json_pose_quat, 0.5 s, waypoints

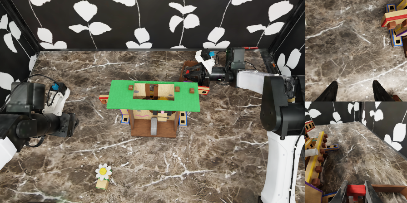R 523 -132 90, 25 94 -25, 96 -27 -6, 26. L 279 282 145, 49 -8 -87, -17 -98 0, 56. Camera 1 5 712, 53 1 -85, 0 -100 -1
{"right": {"position": [0.523, -0.132, 0.090], "rotation": [0.388, -0.643, -0.461, -0.472], "gripper": 0.026}, "left": {"position": [0.279, 0.282, 0.145], "rotation": [0.020, 0.963, -0.085, 0.257], "gripper": 0.056}}

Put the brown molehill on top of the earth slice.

{"right": {"position": [0.528, -0.106, 0.225], "rotation": [0.294, -0.737, -0.420, -0.440], "gripper": 0.000}, "left": {"rotation": [0.021, 0.961, -0.084, 0.262], "gripper": 0.057}}
